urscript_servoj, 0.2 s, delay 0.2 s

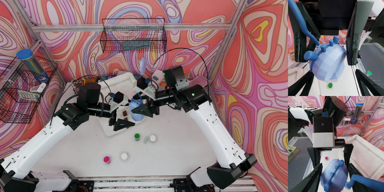R joints 29 83 104 -61 -51 -33, 233 -28 402, 5 92 -40, 100 -6 -1, 60. L joints -36 76 79 -32 50 23, 222 -11 351, 0 -95 -31, -100 -1 1, 98. Camera -110 -60 884, 62 0 -78, -2 -100 -1
servoj([0.5126, 1.4569, 1.8201, -1.0602, -0.8836, -0.5677]) # right
rq_move(97) # right
servoj([-0.6238, 1.3322, 1.3795, -0.5593, 0.8713, 0.4077]) # left
rq_move(0) # left

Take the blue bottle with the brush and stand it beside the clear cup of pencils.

rq_move(116) # right
servoj([-0.6620, 1.3587, 1.3674, -0.4745, 0.7913, 0.3525]) # left
